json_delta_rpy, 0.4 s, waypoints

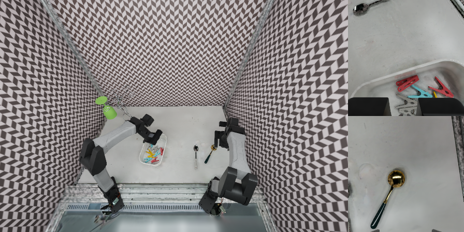R 228 -385 137, 29 -8 -95, -18 -98 2, 74. L 284 65 111, -15 -51 -85, -88 46 -12, 5. Camera -113 -88 881, 64 2 -77, 0 -100 -2

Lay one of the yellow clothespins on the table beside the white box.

{"right": {"position": {"x": 0.4, "y": 0.1, "z": 0.5}, "rotation": {"roll": -0.2, "pitch": 0.2, "yaw": 0.2}}, "left": {"position": {"x": 7.9, "y": 34.0, "z": -12.0}, "rotation": {"roll": 10.7, "pitch": 2.0, "yaw": -8.0}, "grip": 0.31}}
